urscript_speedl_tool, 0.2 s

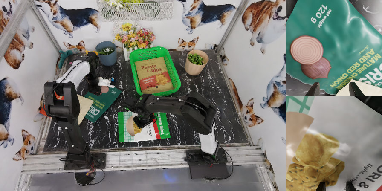R 5 851 317, 0 100 -1, 81 0 58, 29. L -262 783 497, 0 100 1, 11 1 -99, 40. Camera 868, 0 86 51, 100 0 0

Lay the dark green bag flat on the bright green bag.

speedl(in_tool([0.002, -0.002, -0.041, 0.00, 0.00, 0.00]), a=5) # right
rq_move(173) # right
speedl(in_tool([-0.004, 0.002, 0.038, 0.02, 0.01, -0.01]), a=5) # left
rq_move(144) # left
